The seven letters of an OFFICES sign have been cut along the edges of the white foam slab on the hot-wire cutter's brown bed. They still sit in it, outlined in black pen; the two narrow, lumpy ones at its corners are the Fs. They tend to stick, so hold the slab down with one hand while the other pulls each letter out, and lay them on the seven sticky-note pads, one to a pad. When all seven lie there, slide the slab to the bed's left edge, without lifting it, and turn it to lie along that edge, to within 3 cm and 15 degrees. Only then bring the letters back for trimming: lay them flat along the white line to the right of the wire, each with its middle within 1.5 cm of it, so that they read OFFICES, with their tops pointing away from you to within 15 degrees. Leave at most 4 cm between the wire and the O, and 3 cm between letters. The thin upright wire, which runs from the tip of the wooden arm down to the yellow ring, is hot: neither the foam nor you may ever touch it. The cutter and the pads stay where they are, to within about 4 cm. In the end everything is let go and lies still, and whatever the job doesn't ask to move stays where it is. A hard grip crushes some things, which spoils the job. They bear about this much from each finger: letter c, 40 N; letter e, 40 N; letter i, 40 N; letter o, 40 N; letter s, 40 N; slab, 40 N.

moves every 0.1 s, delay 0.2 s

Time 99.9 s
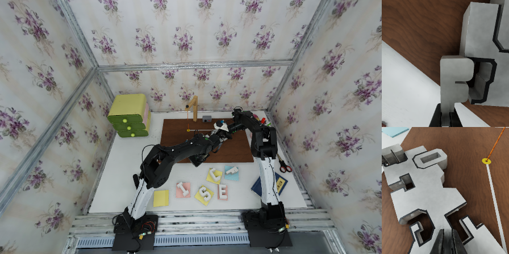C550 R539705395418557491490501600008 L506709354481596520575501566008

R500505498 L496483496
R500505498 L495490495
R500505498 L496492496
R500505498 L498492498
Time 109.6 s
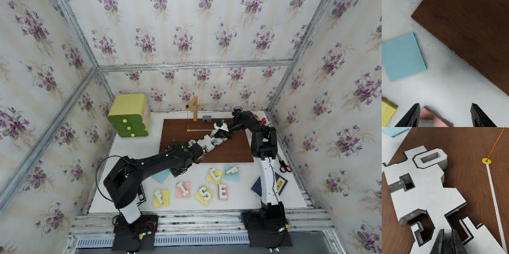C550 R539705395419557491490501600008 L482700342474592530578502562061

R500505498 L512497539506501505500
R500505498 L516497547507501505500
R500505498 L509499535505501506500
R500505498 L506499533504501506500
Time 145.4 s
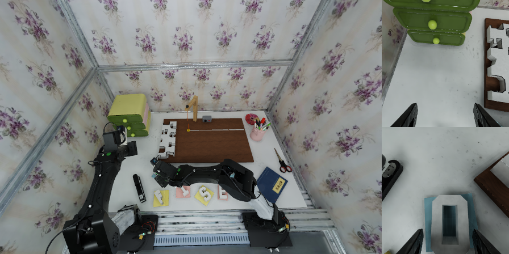C550 R457711333449577538562503578059 L419673358486570570599503517067

hold
hold
hold
hold
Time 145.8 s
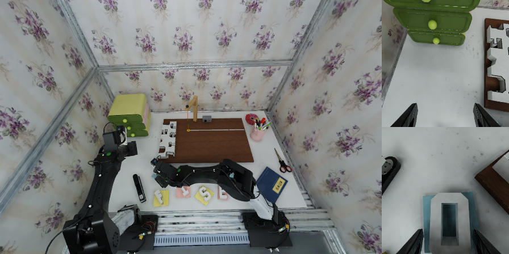C550 R458711333449577538562503578059 L419673358486570570599503517067

R500499500500501500494
R500500500500501500494
R500500500500501500488
R500499501500501500488
R500499501500501500488
R500499501500501499489
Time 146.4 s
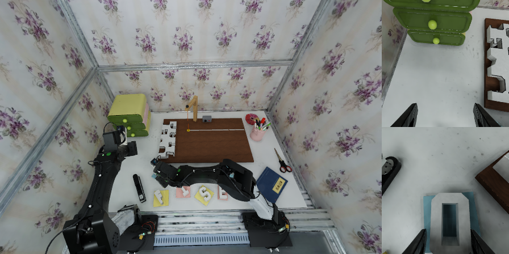C550 R458711333449577537562503578047 L419673358486570570599503517067

R500499501500501500491
R500499501500501500494
R500500501500501500494
R500487501500500499504
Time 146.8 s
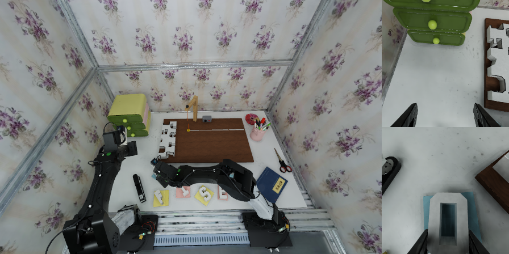C550 R458711333449577537562503578042 L419673358486570570599503517067

R500475501
R500463501
R500455500
R501461500
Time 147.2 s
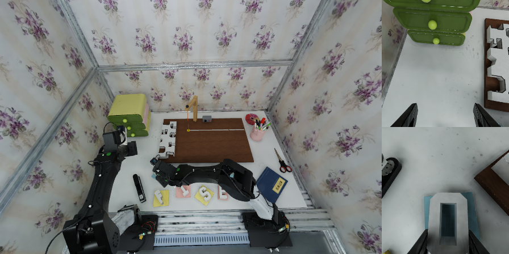C550 R457710333450579537562502578042 L418673358486570570599503517067

R501465500502500503500
R501471500502500504500
R500475500502500504500
R500476501502500504500
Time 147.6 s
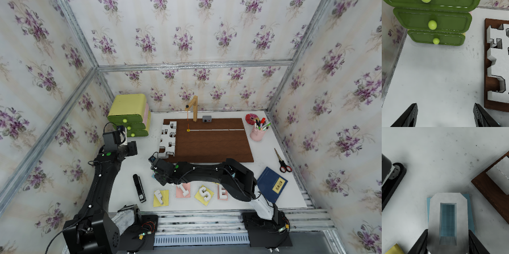C550 R457705333452580536562502578042 L418673358486570570599503517067

R499475500503500504500
R499477501503500504500
R499485501502500503500
R500496501
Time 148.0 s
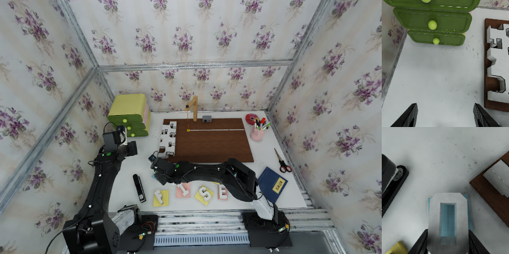C550 R458702333451579537562502578042 L418673358486570570599503517067

R500505500
R500506499
R500506500
R501506500
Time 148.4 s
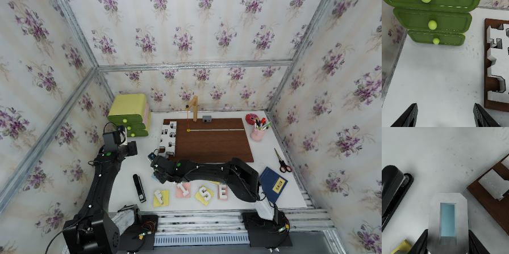C550 R457698333449577538563503578042 L418673358486570570599503517067

R501506500
R500505500
R499504500
R499503500
R499503500
R500503500
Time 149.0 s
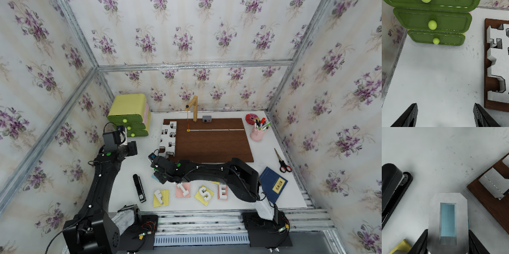C550 R458698333449577538563503578042 L418673358486570570599503517067

R500503500
R500504500
R515504505500504499500
R529504509500507499500
R531502509499507499500
R534487516501510502500
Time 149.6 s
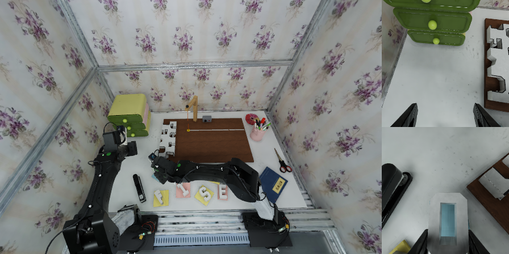C550 R459701333450578538563502578042 L418673358486570570599503517067

R532472522503512506500
R537471523503513507500
R525475518502510506500
R526480520502510505500
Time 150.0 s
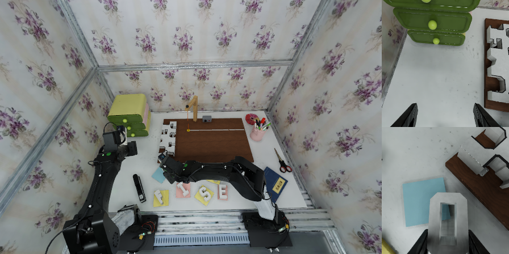C550 R471705336457580541569500572042 L418673358486570570599503517067

R528483521502511505500
R537485524502513504500
R530483522502511504500
R527481525503511504500
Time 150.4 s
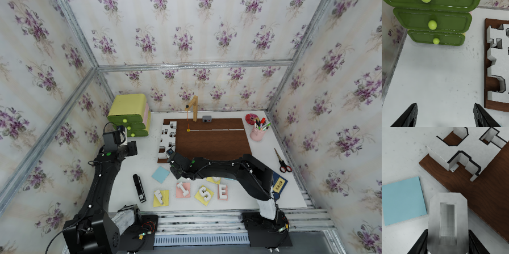C550 R480704342461580546576500565042 L418673358486570570599503517067

R527481527502511505500
R532483530502512504500
R527483526502510504500
R524484527502510503500
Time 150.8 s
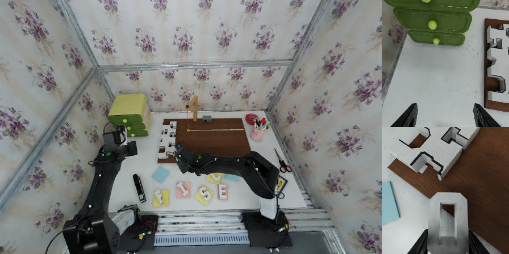C550 R489703350466579550583500556042 L418673358486570570599503517067

R523484529502510503500
R526484535502512503500
R521484531502511503500
R517484534502511503500
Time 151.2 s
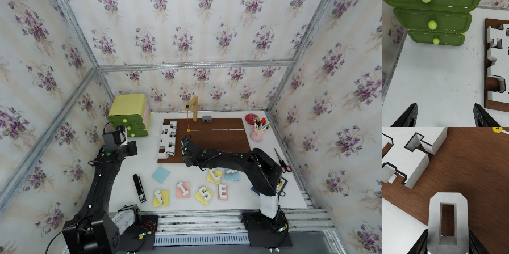C550 R497703359471579553588500548042 L418673358486570570599503517067

R514488536502510502500
R517493541500512501500
R518498533499510500500
R516499533499511499500
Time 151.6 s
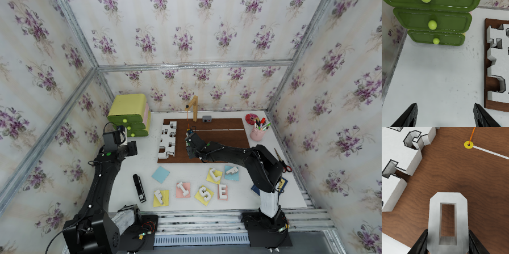C550 R501699370474577559592502538042 L418673358486570570599503517067

R513498534499511499500
R512497542499512500500
R513497533499510500500
R514499533498511499500
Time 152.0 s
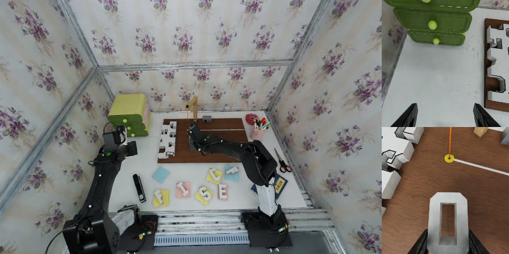C550 R504699382480577561596502529042 L418673358486570570599503517067

R511500534498511499500
R508500542498513499500
R510501531498511499500
R511507526497511499500
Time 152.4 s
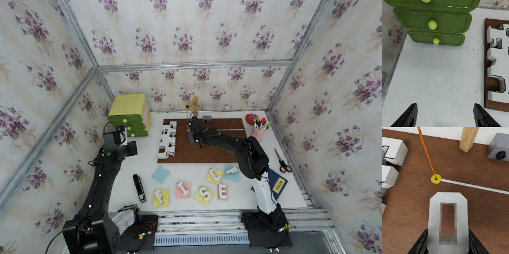C550 R505699394485576563598503519042 L418673358486570570599503517067

R510512521497510498500
R507513523497510499500
R508513519497509499500
R510513511497508499500
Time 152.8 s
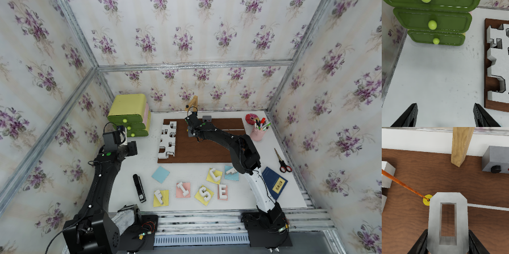C550 R504701404491576564599503510042 L418673358486570570599503517067

R510511506498506499500
R508511503499505499500
R506510503499504499500
R506510504499504499500
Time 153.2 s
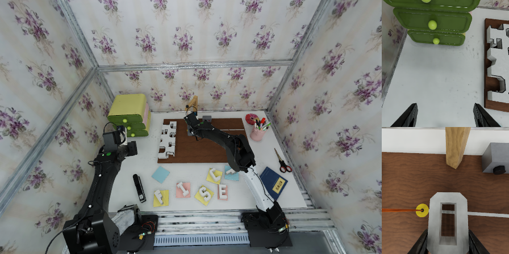C550 R505705408495577563600503505042 L418673358486570570599503517067

R505510504500504500500
R504508505500504500500
R504505506501504500500
R504503505501503500500
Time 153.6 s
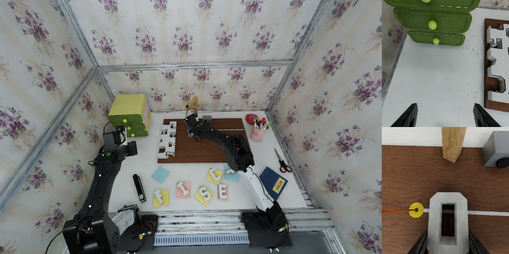C550 R506709408497578562600502503042 L418673358486570570599503517067

R503501504
R503501503
R504501503
R504501503
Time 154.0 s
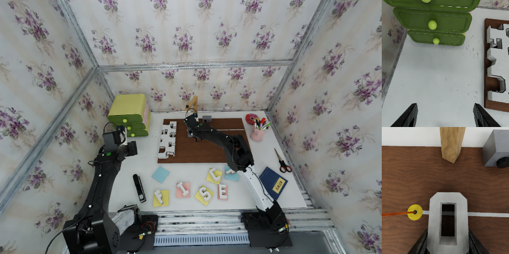C550 R506709408497578563600502502042 L418673358486570570599503517067

R504501503
R503501503
R503501503
R503501502
R503501501
R502501500
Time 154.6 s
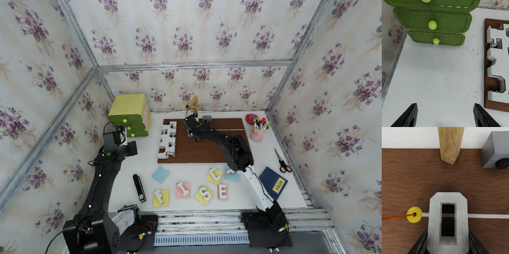C550 R506709409498577563600502501042 L418673358486570570599503517067

hold
hold
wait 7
R500501499499500500514
R500501499500500500510
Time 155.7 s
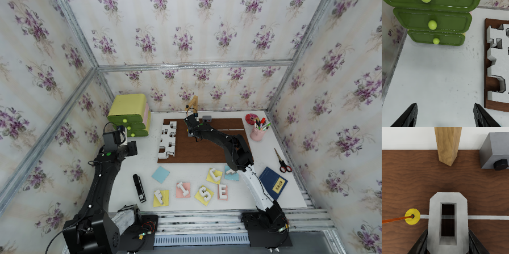C550 R506709410498577564600502500042 L418673358486570570599503517067

R500500499500500500506
hold
hold
hold
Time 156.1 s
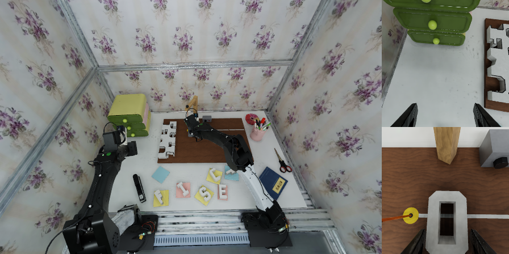C550 R507710409499578563600502500052 L418673358486570570599503517067

R499486500
R499474500
R499460495
R498448491
R498446479
R497441470
R489449463503497503500
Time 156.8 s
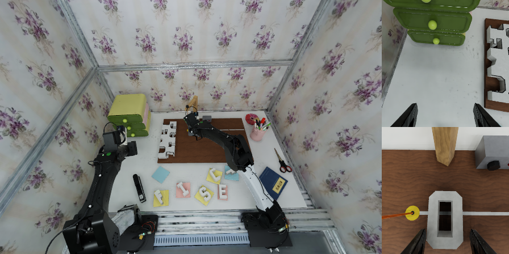C550 R508706408500579561600500500052 L418673358486570570599503517067

R480465456502494502500
R480481466501494502500
R478489468501493502500
R478488468502493503500
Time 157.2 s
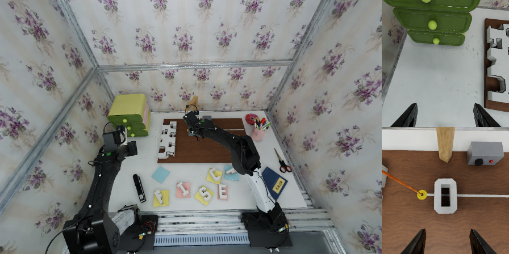C550 R507695398499579561600500502052 L418673358486570570599503517067

R477483466503493504500
R473477464504492506500
R469475462505491506500
R470478460504491506500
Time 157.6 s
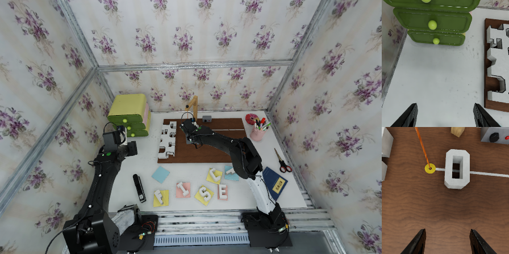C550 R503699387498581558600497509052 L418673358486570570599503517067

R471481460503491506500
R471483460503491505500
R472483460503491505500
R472483459502491505500
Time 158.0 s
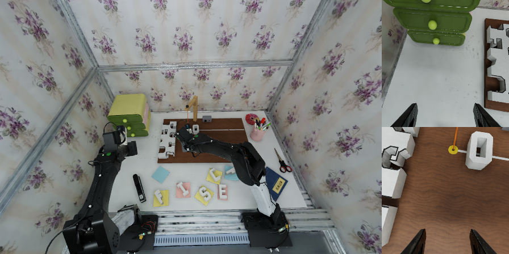C550 R496699374491581558598498518052 L418673358486570570599503517067

R473483459502491505500
R474483459502492505500
R474484458502492505500
R474485458502492505500
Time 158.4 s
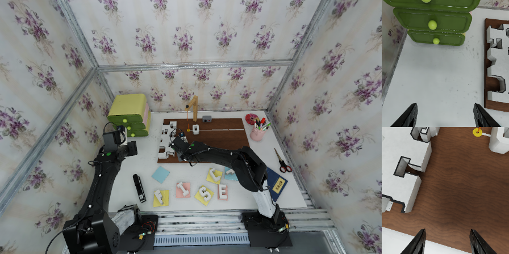C550 R489699361486582556596498527052 L418673358486570570599503517067

R475485458501492505500
R476485458501492505500
R476485458501492505500
R477486457501492504500
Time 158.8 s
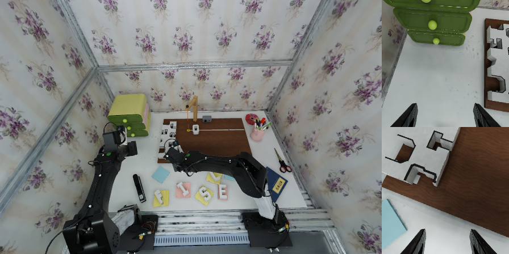C550 R483700347480582553593499536052 L418673358486570570599503517067

R477486457501492504500
R478487457501492504500
R479488457500492503500
R480489457500492503500
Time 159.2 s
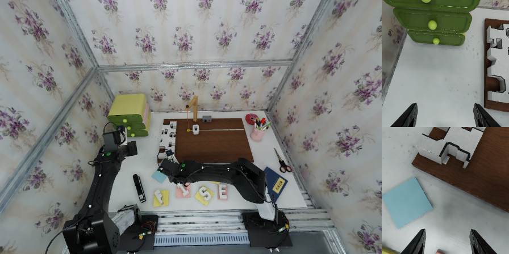C550 R476701334475582551589500545052 L418673358486570570599503517067

R480489457500492502500
R480490459500492502500
R481490463500493502500
R482491468500494502500
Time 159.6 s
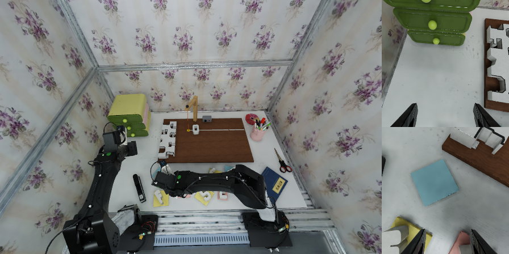C550 R470701320470583547585501553052 L418673358486570570599503517067

R485494473500495501500
R488497478500496500500
R491501481500497499500
R493501483500497499500
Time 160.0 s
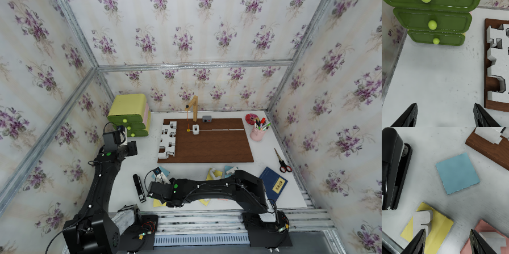C550 R466699311465582545581503559052 L418673358486570570599503517067

R493500485
R493499486
R493498487500498500500
R494499487
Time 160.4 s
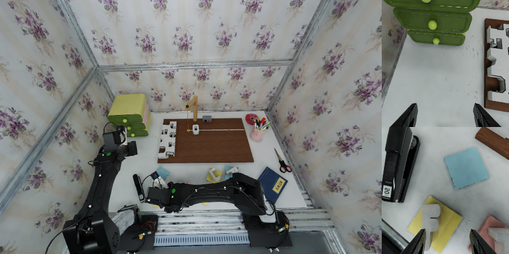C550 R464700307464583544579502561052 L418673358486570570599503517067

R494499487500497500500
R495499488
R496498491
R496497493
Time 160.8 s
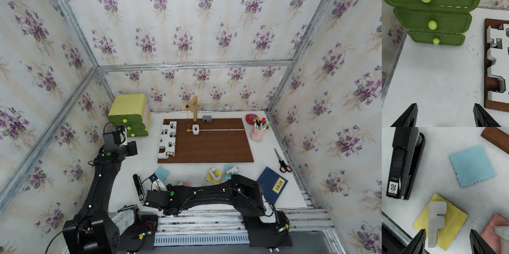C550 R463700304464583543579502562052 L418673358486570570599503517067

R496497494
R496497494
R497498494
R498498495
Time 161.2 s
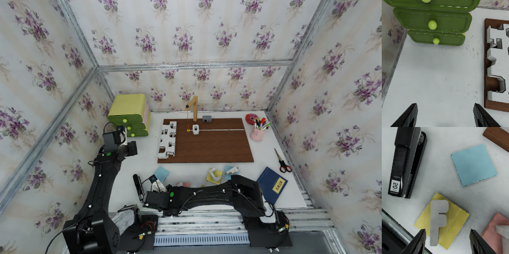C550 R463700304464583543578502562052 L418673358486570570599503517067

R499499497
hold
hold
hold
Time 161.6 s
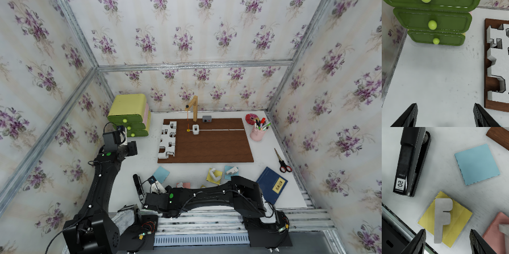C550 R462700302463582543578502563052 L418673358486570570599503517067

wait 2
R496505502500501499491
R491510504500502499491
R489516505500502500495
R493518505
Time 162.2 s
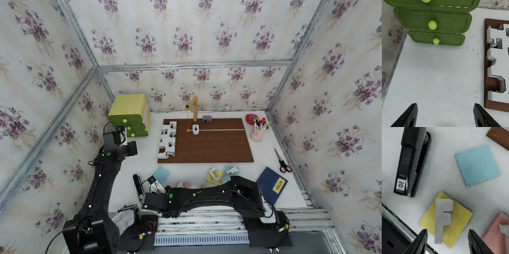C550 R461700302463583543578502563046 L418673358486570570599503517067

R496512504
R496508504
R496508503
R498510503
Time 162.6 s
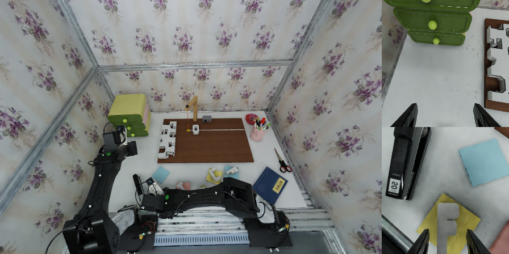C550 R459706303465583543578500563044 L418673358486570570599503517067

R500510503
R502512503
R502512503
R502514502
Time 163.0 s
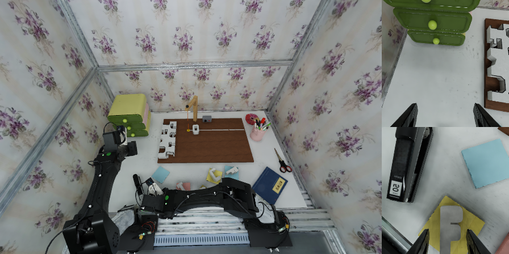C550 R458707303464583543578502563044 L418673358486570570599503517067

R502514502
R502511502
R503508503
R503506503
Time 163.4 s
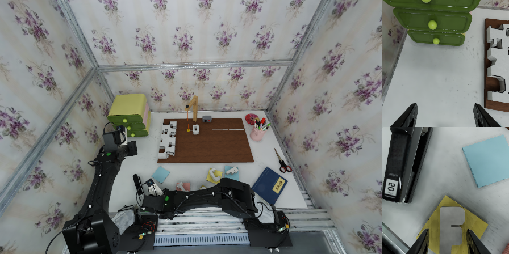C550 R458709303464583543578502563044 L418673358486570570599503517067

R503505503
R503505502
R503505502
R502504502
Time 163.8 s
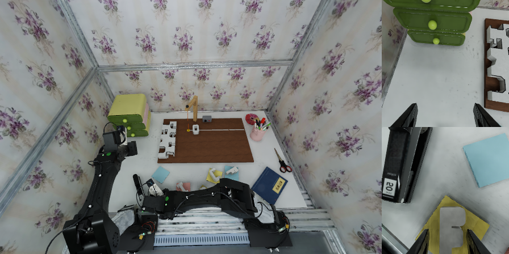C550 R458710303464583543578502563044 L418673358486570570599503517067

R501501501
hold
hold
hold
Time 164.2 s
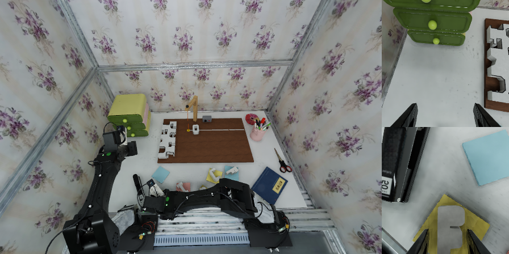C550 R458711303464583543578502562044 L418673358486570570599503517067

hold
R500500500500500500494
R500500500500500500494
R500500500500500500488
R500500500500500500488
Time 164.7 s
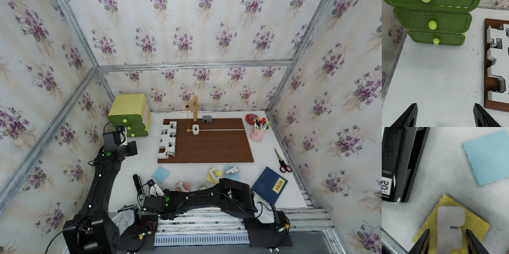C550 R458711303464583543578502562040 L418673358486570570599503517067

R500500500500500500488
R500500500500500500488
R500500500500500500491
hold
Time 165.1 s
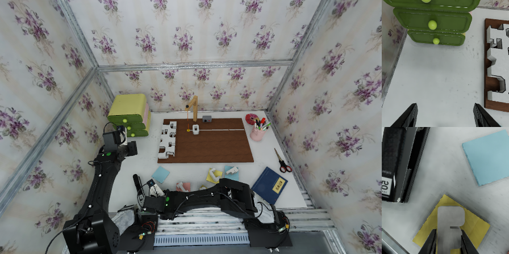C550 R458711303464583543578502562023 L418673358486570570599503517067

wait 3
R500487500500500500507
R500474500
R500462500
R498451500
R498455500
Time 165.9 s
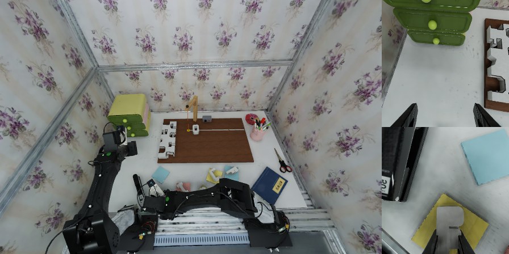C550 R459710303465583543578501562019 L418673358486570570599503517067

R500464500
R502474500
R501480500
R499480500
